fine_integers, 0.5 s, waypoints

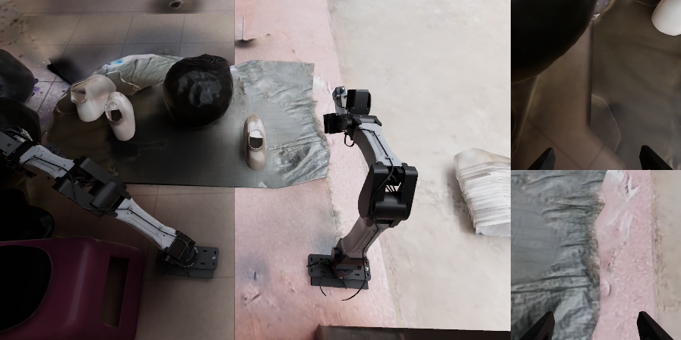R 483 -231 210, 67 7 -74, 20 -98 9, 69. L 254 749 182, 45 45 -77, 70 -71 0, 70. Camera -180 33 978, 49 1 -87, 7 -100 2
48261,-23101,21020,28942,3426,11358,6935,25360,74859,18208,-25335,-10317,-9079,7039

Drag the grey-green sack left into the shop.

43983,-22907,17401,30490,2795,8602,7045,25553,73720,19058,-25726,-9955,-9280,7016
